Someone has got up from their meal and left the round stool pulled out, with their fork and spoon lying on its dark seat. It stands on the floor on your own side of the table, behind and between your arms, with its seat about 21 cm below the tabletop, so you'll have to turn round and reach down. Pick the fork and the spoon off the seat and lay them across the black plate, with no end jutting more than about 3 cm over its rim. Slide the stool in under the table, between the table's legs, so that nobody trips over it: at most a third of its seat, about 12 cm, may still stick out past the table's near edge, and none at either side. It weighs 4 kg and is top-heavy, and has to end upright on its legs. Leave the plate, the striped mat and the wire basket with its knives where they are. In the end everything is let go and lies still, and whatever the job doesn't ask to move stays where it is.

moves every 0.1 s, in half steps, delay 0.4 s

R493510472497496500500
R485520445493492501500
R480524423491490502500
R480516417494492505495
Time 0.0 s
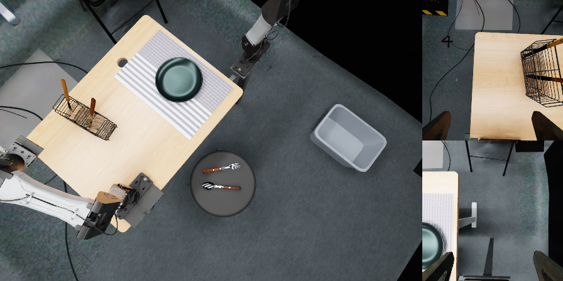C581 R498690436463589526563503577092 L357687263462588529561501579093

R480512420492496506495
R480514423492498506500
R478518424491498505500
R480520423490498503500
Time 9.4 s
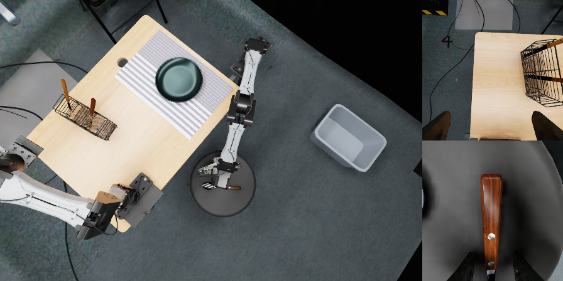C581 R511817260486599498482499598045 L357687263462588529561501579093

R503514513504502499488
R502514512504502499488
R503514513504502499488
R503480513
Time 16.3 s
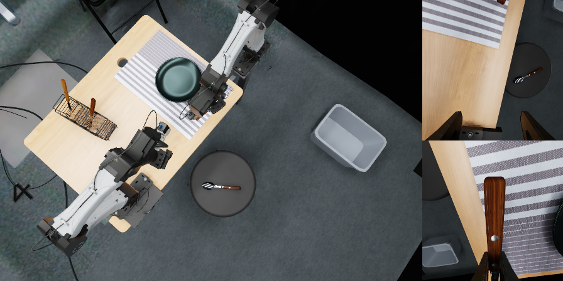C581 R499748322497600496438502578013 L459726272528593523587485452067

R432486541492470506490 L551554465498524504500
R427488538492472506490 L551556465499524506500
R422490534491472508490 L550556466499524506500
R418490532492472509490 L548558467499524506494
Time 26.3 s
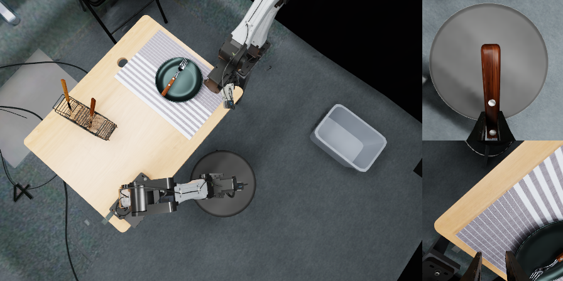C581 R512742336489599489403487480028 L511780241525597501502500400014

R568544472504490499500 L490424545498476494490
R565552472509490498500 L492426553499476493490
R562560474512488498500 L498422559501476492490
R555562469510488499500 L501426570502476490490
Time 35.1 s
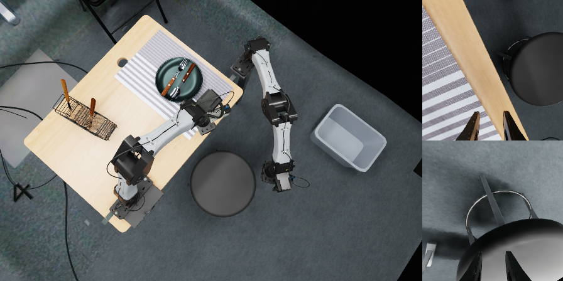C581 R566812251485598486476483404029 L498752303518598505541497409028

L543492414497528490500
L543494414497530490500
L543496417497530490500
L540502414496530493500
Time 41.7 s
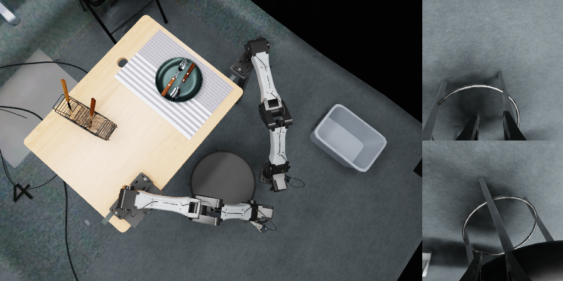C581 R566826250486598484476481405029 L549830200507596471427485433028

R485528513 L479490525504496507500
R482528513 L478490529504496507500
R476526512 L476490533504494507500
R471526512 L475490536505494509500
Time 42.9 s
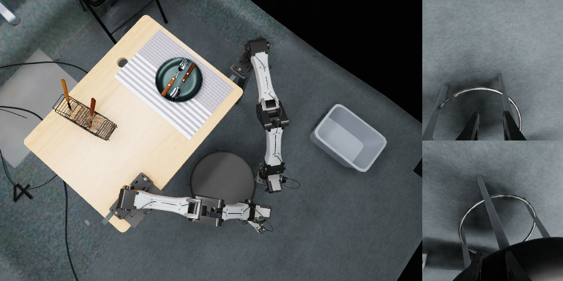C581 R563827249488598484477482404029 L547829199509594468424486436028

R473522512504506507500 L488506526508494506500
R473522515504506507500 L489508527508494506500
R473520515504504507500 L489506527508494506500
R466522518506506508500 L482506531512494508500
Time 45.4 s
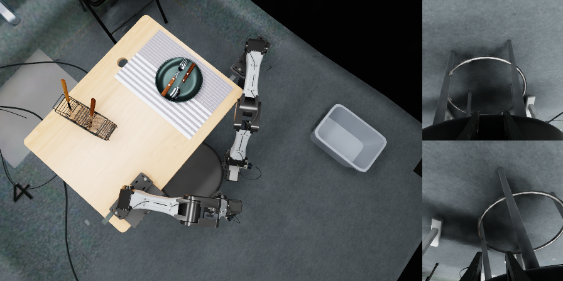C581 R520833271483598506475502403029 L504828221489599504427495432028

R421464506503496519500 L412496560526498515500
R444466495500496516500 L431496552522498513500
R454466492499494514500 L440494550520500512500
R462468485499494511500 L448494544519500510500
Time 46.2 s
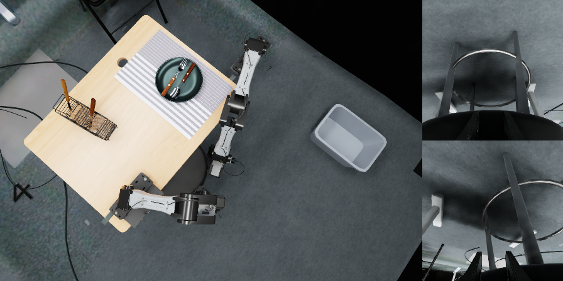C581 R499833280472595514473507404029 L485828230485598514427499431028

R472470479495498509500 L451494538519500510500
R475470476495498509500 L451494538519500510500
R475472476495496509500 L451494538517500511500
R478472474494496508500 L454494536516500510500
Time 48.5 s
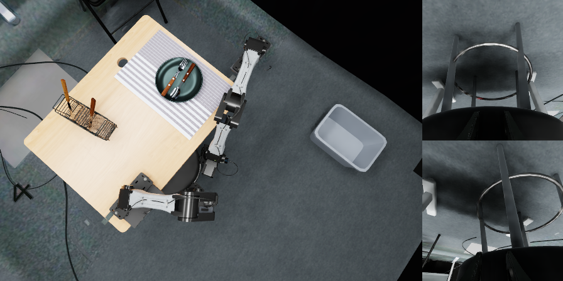C581 R489828279465593514475505403029 L475827235481596521427500432028

R562504534505500496532 L555484472507500496532
R570496538510502494532 L572474461501500492532
R562492534509504492515 L584470454493498485515
R544498531508504494500 L588476455490496479500
R550472531510506494532 L601446447482496476533
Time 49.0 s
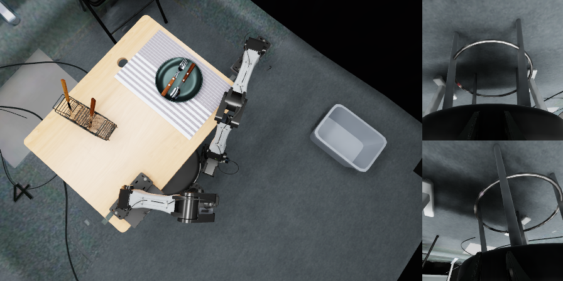C581 R492827280464593511476502403046 L474826235476594525426499433045

R564448535514506491532 L611416436475496476533
R558460529512504493515 L611430436475498474515
R540484516505504493500 L603462440477498472500
R527514527508506494500 L574488446478498480500
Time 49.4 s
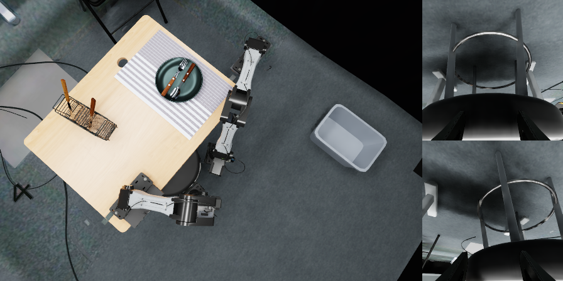C581 R497822280464593512476503403077 L475821235471592528427498431077

R525532542512506493500 L557494447479500484500
R525532542512504493500 L560494447480500483500
R522532542512504493500 L559494448480500483500
R521530535512502493500 L554494455482498484500
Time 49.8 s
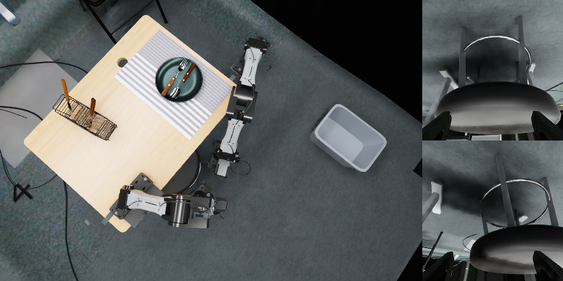C581 R501812278464593511476502403092 L482813234475593527427500431092

R516524523508502494500 L539494465485498489500
R514522517506500495500 L523496478489498493500
R512522514505500496500 L511498485495500497500
R510520515 L503500495
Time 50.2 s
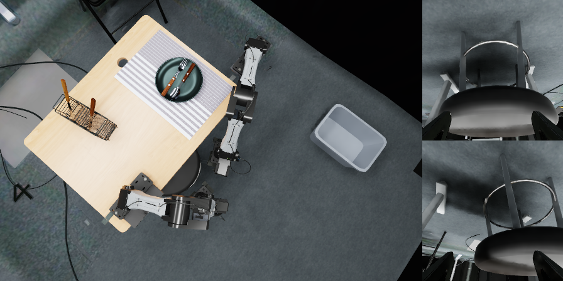C581 R502813281465592515474505404092 L485813231478595523427500432092

R504518515
R501512510
R500504503
hold
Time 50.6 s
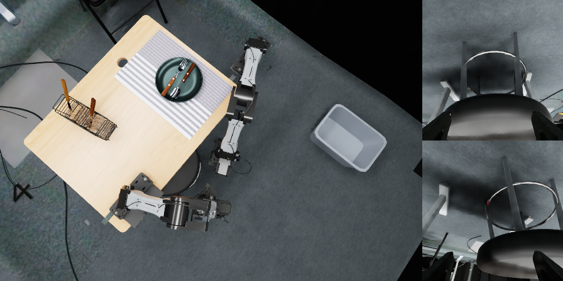C581 R503814282466593515474506404092 L488813228480596519428498431092

hold
hold
hold
hold
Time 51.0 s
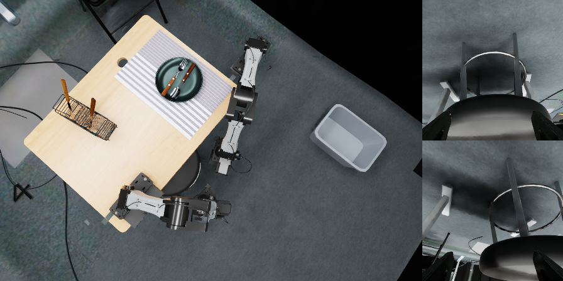C581 R504816283467593517474508404092 L488813228480596518428498431092

hold
hold
hold
hold
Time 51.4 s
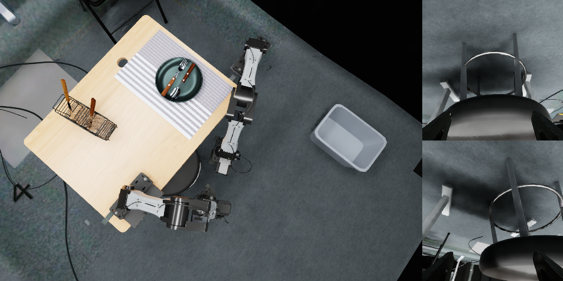C581 R504816283467593517474508404092 L488813228480596518428498431092

hold
hold
hold
hold
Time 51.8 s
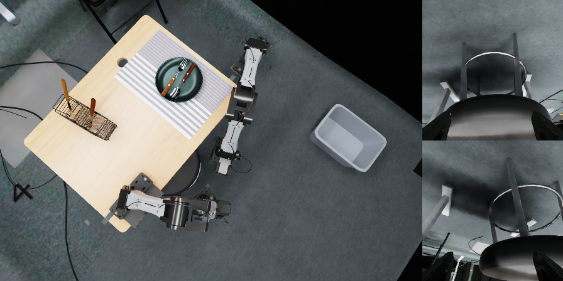C581 R504816283467593517474508404092 L488813228480596518428498431092

done
